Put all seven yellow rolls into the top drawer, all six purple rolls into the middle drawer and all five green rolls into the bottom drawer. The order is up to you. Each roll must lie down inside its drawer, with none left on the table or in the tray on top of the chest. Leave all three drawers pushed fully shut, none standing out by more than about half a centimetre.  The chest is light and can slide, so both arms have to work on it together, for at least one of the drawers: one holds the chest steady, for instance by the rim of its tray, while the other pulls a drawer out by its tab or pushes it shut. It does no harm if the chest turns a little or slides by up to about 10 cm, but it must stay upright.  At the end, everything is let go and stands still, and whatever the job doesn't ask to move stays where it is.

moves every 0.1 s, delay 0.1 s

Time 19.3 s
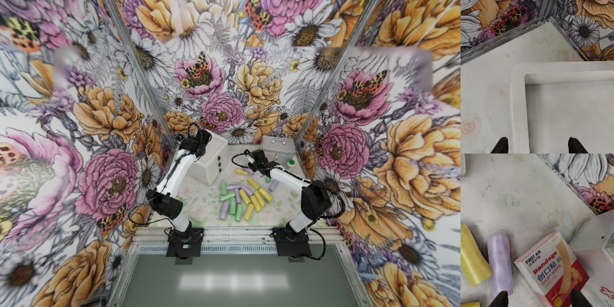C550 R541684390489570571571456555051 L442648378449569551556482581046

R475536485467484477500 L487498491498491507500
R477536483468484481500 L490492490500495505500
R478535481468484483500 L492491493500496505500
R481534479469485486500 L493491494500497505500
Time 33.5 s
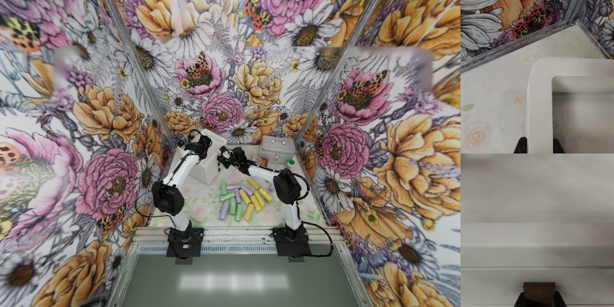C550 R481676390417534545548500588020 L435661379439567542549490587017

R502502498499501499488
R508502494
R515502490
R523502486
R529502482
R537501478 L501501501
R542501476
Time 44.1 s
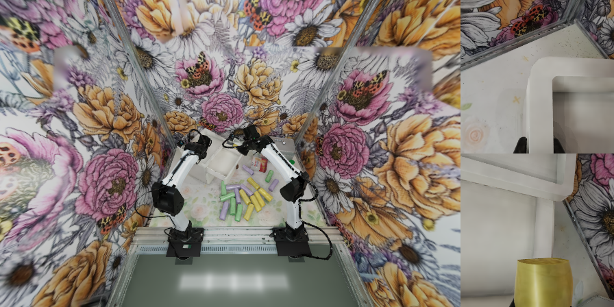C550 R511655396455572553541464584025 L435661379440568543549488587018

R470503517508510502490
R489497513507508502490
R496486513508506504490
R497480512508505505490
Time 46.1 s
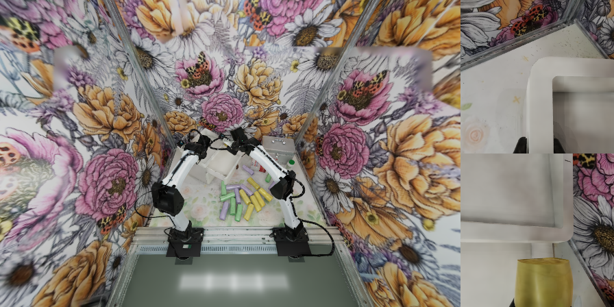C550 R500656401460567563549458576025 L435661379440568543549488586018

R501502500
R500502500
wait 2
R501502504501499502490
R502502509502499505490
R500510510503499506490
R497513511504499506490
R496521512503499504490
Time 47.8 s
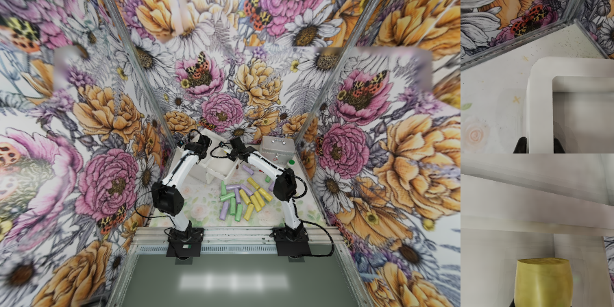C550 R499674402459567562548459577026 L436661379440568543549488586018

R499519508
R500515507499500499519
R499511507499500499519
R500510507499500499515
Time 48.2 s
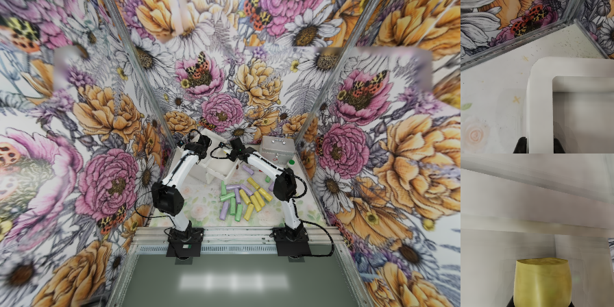C550 R499675402458566562548458577036 L436661379440568543549488586018

R500509507
R499501506
R499493505
R499486504
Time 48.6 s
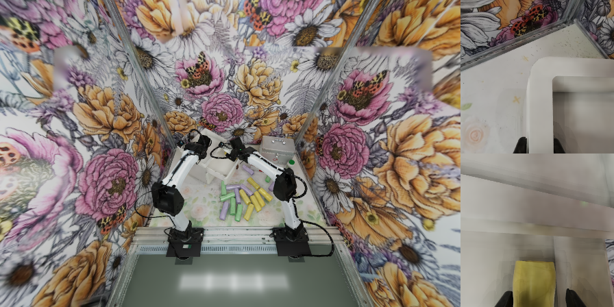C550 R498673403458566563548458577044 L436661379440568543549488586018

R499488502497501498500
R499489500496501496500
R499492499494501495500
R501495497493501495520
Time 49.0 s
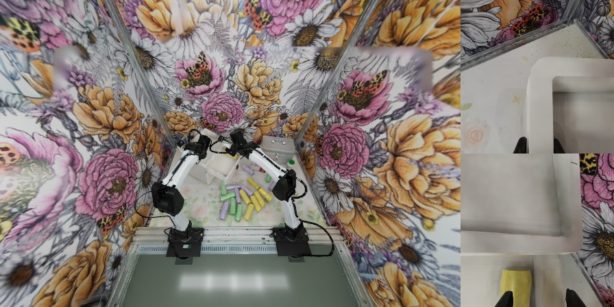C550 R498659403456562565550456575044 L436661379440568543549488586018

R504499494492501495520
R520503484490502495511
R534504476488503496500
R550504465486505498500
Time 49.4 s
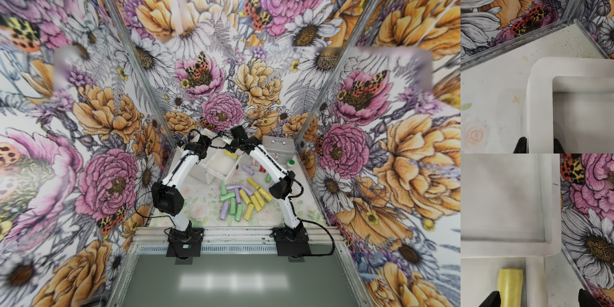C550 R499652401457564564549457576063 L436661379440568543549488586018

R561489459488506502500
R569485457490507506500
R569491456490508508500
R564512456488507508500
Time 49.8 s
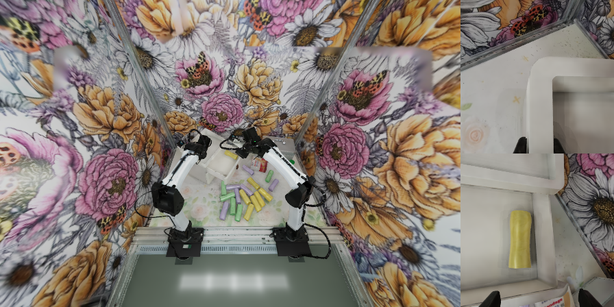C550 R515650389461571559552464577063 L436661379440568543549488586018

R557526459487507508500
R549542464486507508500
R543550467487507508500
R533560472488507509500
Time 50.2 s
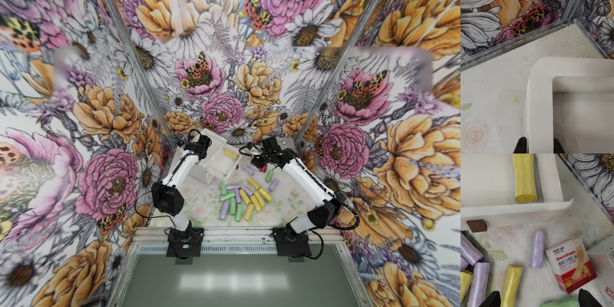C550 R540657371463576553562477575063 L436661379440568543549488586018

R527567476489507509500
R516573484490507509500
R509577491491508509500
R500572499493507509500
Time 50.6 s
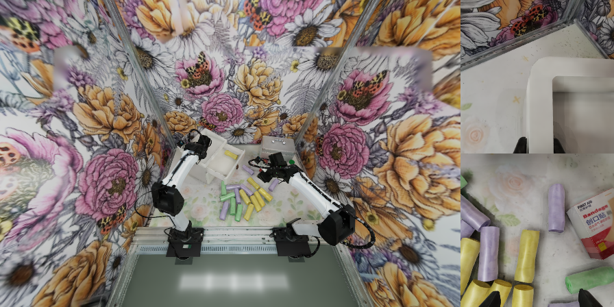C550 R551681360464582545568490572063 L436661379440568543549488586018

R495566505495507509500
R491549512497506508500
R490540514498505507500
R491522513500504506500
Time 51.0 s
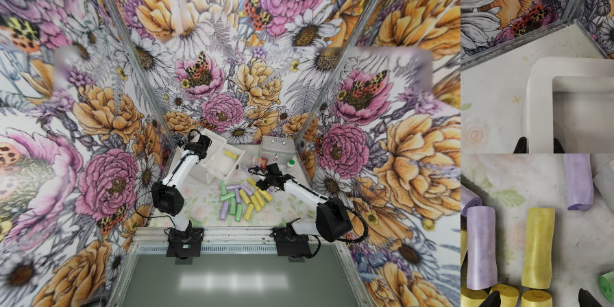C550 R552700357464584541572498569063 L436661379440568543549488586018

R494511509500502505500
R496505506499501504500
R497506503498501503500
R499508501497501502500
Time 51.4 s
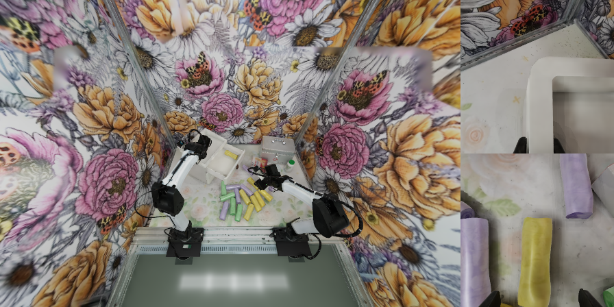C550 R551704361462581544574498567063 L436661379440568543549488586018

R499509500496501501500
R500509499496500501500
R500506498
hold
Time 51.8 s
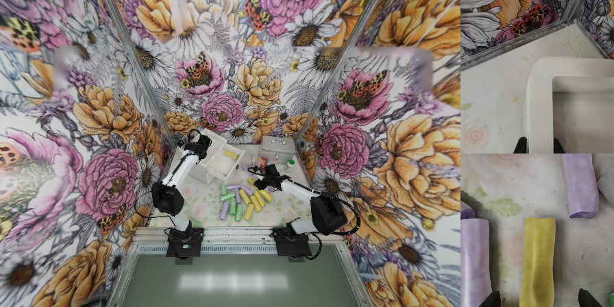C550 R550706361461582542574501567063 L436661379440568543549488586018

hold
hold
hold
hold
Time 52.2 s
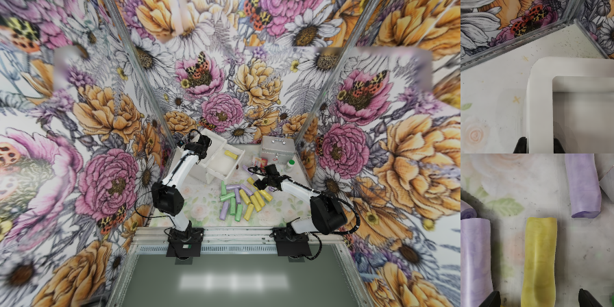C550 R550706361460582542574502567063 L436661379440568543549488586018

R493512509500502499500
R486524518500504499500
R484535522501505499500
R483535523503504500500
R486524521506503501500
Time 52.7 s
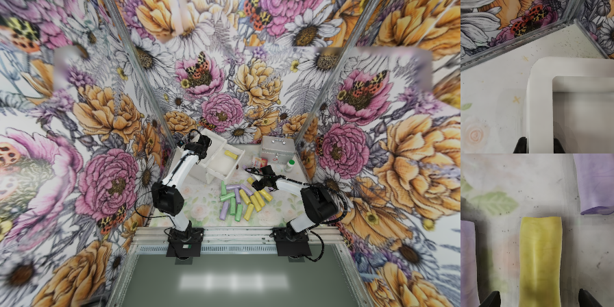C550 R548716363463585538576504565063 L436661379440568543549488586018

R490518517507502501500
R493512511506501500500
R495510508505500500500
R496507505503500499500
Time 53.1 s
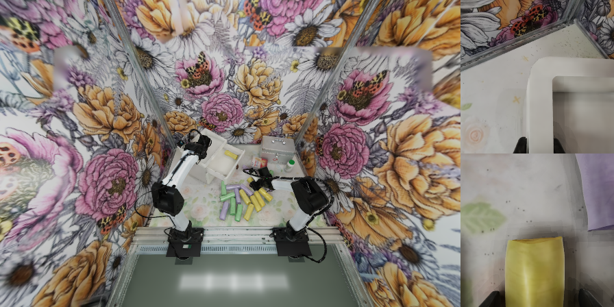C550 R545723367462583542577503563063 L436661379440568543549488586018

R498507501
R499507497500500498460
R500506496500500498460
R500504495499500498464
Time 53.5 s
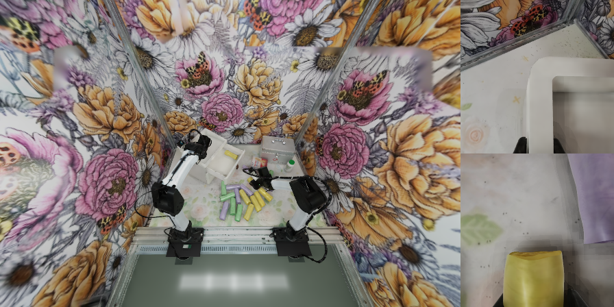C550 R544723369461581544577502563037 L436661379440568543549488586018

R500502495499500498483
R500500495498500498484
R501497495498500498484
R501486495498500498485
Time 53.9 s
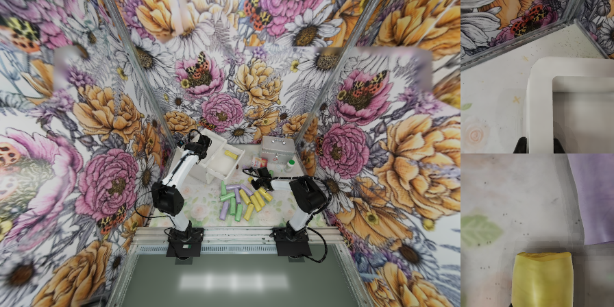C550 R544723369462581545578501563026 L436661379440568543549488586018

R501475495
R501459495498499500490
R499444500501498502490
R498427498501495505490
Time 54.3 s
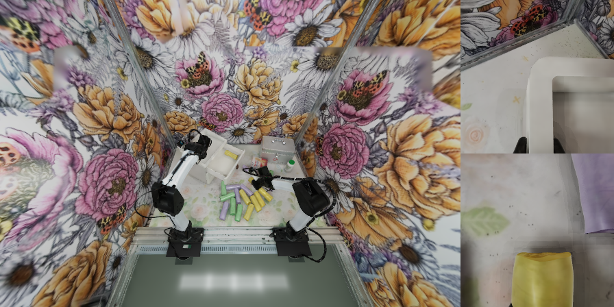C550 R545718367463583542578502563026 L436661379440568543549488586018

R499418491500493507490
R497412482498490508490
R495410475496488509490
R484413472495486510490
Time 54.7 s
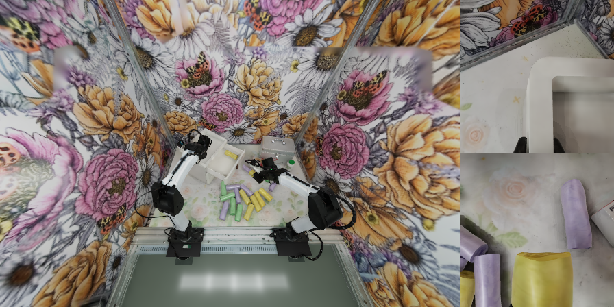C550 R543693368455578543574506567026 L436661379440568543549488586018

R476416470494485511490
R463423472494485512490
R451427474494484512490
R436439482494484513490
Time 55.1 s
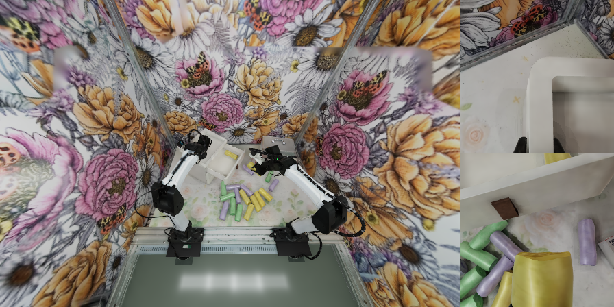C550 R535666364442573536564514575026 L436661379440568543549488586018

R430451490494486513490
R425464498494489512490
R422469504496490513490
R425478509497492513490
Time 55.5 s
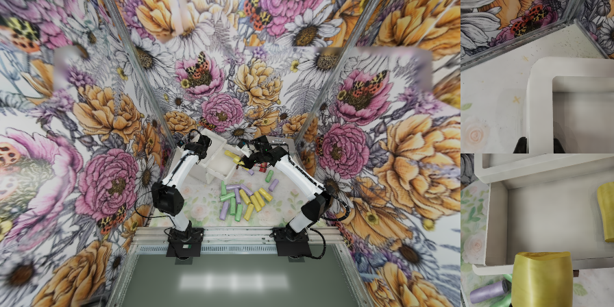C550 R511652364429566524550523583026 L436661379440568543549488586018

R430487511499493512490
R448496510500495511490
R461500508502496510490
R479493504503497509490
